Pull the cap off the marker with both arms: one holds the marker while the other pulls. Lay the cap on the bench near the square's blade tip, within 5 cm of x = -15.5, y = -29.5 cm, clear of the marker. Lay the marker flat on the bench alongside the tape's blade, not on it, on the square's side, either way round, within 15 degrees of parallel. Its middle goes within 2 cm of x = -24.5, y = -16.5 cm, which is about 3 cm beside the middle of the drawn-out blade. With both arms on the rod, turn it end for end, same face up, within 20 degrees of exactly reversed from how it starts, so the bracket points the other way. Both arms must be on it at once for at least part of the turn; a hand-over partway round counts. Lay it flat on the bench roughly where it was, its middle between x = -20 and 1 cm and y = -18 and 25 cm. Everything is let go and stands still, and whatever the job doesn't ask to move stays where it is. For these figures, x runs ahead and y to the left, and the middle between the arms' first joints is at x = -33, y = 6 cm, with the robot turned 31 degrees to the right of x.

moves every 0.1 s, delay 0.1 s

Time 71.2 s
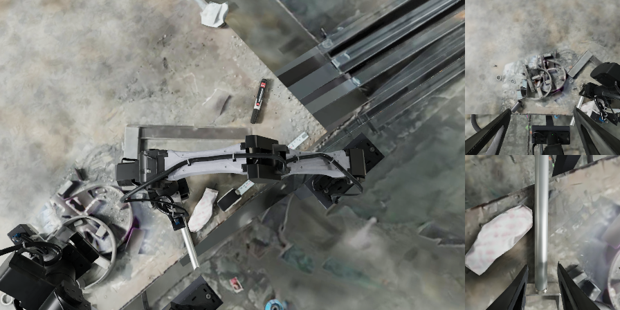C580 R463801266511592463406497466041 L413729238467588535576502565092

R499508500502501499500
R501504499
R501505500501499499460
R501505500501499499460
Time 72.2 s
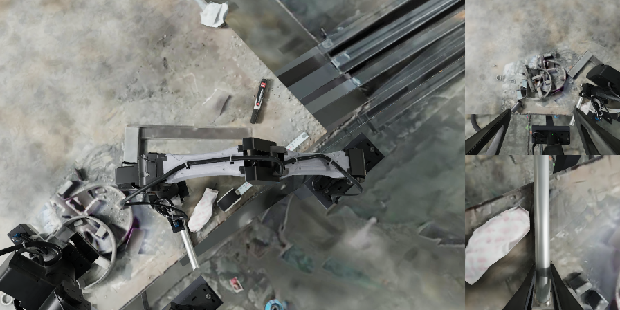C580 R462801265510592463406497466020 L413729238467588535576502565092

R493458500501500510490
R498445505496506510490
R502433508491511509490
R505433507489512507490
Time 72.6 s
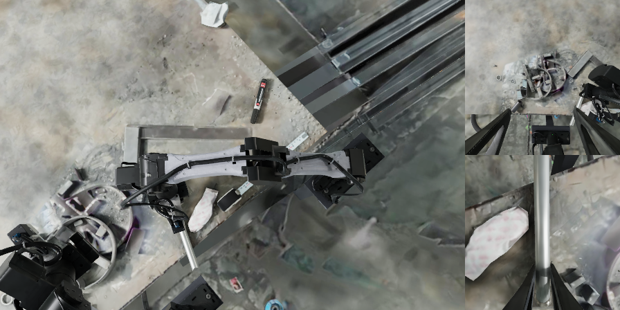C580 R463796266506593463406493467020 L413729238467588535576502565092

R505439509489518506490
R507450510489524504490
R511460510492528501490
R512463510493530500490
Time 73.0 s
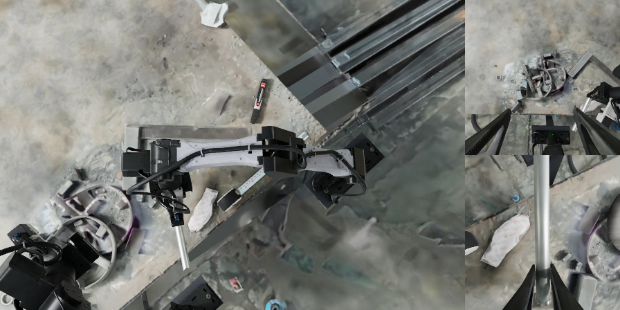C580 R464787269494590457402487486020 L413729238467588535576502565092

R511466509495530499490
R510469509495531499490
R509473511496532499490 L504504505499497498460
R509474513496532499490 L509508511497494496460
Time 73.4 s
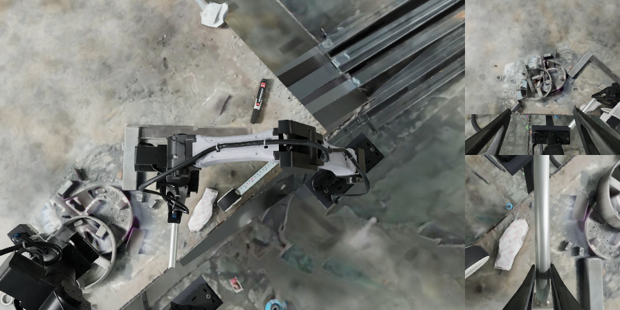C580 R466784270485589458401489513020 L413729239467588535575502566071

R509475513496532499490 L515514519495488492480
R508475512496532500490 L518519523493483489500
R509475510496531501490 L518519525493478488500
R509476509496531501490 L517515526495475489500
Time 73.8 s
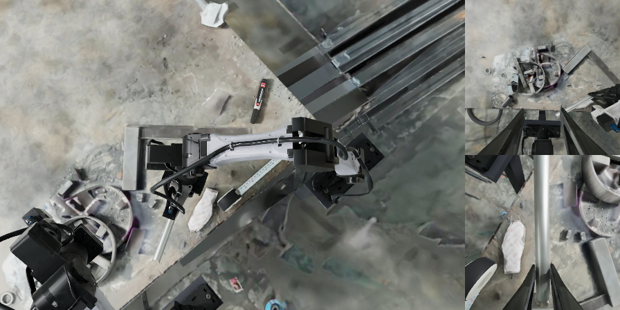C580 R468784272476589462409492540020 L421737246478595523570499571051

R509476508496531501490 L516512527497474491500
R508477508497531501490 L517511528498473491500
R508478509497531501490 L518513528498473490500
R507478509497531502490 L518514530499474489500
